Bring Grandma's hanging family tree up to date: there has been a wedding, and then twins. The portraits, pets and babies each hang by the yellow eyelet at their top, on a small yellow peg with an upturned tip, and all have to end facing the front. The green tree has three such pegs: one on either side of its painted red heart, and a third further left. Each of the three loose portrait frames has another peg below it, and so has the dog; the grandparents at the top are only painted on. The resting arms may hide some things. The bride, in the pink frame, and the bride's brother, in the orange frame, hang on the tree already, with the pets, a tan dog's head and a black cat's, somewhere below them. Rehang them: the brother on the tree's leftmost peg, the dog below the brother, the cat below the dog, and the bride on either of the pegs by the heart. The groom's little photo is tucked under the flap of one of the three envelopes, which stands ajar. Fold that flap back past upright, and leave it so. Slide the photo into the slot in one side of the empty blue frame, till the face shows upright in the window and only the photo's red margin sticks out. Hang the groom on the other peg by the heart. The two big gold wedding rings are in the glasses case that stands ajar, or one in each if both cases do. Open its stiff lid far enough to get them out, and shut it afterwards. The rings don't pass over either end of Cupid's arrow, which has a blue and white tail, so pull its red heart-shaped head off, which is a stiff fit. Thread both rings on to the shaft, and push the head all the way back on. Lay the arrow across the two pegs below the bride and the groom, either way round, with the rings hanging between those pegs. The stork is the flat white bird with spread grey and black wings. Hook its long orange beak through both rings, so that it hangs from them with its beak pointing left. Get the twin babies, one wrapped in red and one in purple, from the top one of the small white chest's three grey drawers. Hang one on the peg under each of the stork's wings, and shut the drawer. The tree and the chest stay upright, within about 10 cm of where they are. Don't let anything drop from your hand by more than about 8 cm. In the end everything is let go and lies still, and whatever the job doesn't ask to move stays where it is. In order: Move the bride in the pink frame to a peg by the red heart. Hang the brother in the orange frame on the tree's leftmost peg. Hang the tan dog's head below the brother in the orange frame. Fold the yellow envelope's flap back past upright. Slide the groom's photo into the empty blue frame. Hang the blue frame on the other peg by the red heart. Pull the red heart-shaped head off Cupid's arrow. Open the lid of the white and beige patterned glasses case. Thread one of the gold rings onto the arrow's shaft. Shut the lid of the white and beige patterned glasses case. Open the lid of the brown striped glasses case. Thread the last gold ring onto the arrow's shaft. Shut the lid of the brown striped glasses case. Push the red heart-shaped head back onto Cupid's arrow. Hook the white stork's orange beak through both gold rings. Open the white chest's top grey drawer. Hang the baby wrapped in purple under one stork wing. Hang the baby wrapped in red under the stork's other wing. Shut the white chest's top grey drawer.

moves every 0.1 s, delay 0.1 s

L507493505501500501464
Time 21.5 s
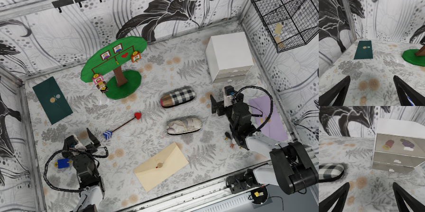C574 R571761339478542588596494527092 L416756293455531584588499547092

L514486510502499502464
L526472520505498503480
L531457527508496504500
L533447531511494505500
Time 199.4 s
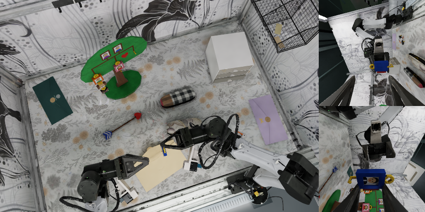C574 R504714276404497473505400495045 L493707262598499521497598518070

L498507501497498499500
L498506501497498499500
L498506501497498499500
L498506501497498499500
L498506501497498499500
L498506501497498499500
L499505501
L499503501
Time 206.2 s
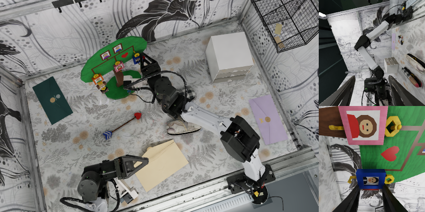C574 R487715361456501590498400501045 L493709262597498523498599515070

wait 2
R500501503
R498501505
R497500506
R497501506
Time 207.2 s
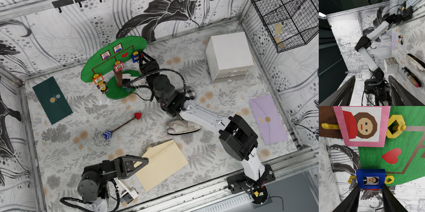C574 R486715363456502590498400501045 L493709262597498523498599515070

R500501502
R500501502
R500501502
hold
R501501500500502500490
R501501498500504500490
R502501496500505500490
R503501494500506501490
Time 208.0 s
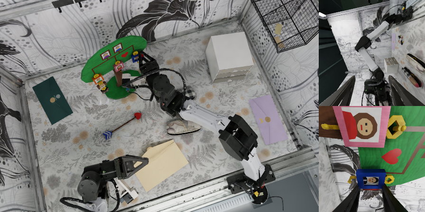C574 R485715363456502590498400501045 L493709262597498523498599515070

R503501493499507501490
R505501493499508501490
R505501492499508501490
R504500491499508501490
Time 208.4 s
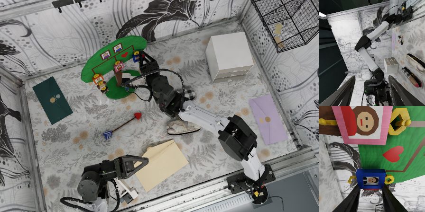C574 R487715362461502592499400501045 L493709262597498523498599515070

R503500490499508501490
R502500489499507501490
R505499486500505502490
R508499484500503502490
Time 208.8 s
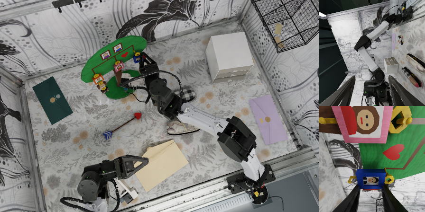C574 R487715361467502594499400502045 L493709262597498523498599515070

R514498478501498502490
R520494471502494502490
R522480468504492505490
R519465469506490508490
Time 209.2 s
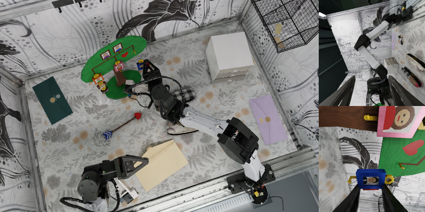C574 R491724358467508594494400506045 L493709262597498523498599515070

R509466482507492509490
R500477493506495508490
R493486502504497505490
R492491508503498503490
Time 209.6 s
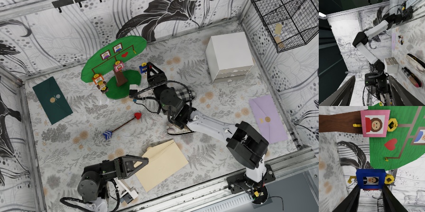C574 R493718352459503591500400503045 L493709262597498523498599515070

R494493507502499502490
R495495507
R495496506
R494496507
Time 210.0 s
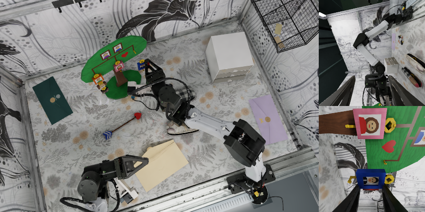C574 R491717355459500591502400501045 L493709262597498523498599515070

R496499505
R497501505
R496501504
R495500505
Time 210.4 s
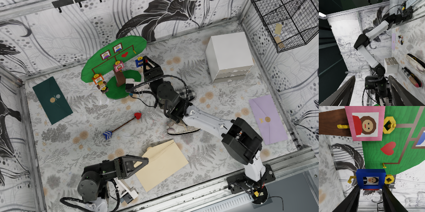C574 R489716358458500591502400501045 L493709262597498523498599515070

R496500505
R498500503
hold
hold
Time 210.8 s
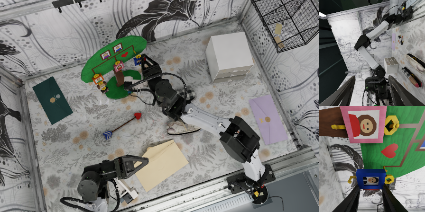C574 R488716360458500591502400501045 L493709262597498523498599515070

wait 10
R498499501
R496499503
R495499506
R495498506
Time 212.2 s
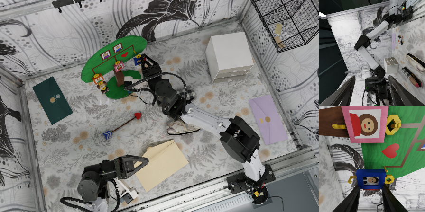C574 R488716360458500591502400501045 L493709262597498523498599515070

R496502505
R498505503
R498505503
R498505503
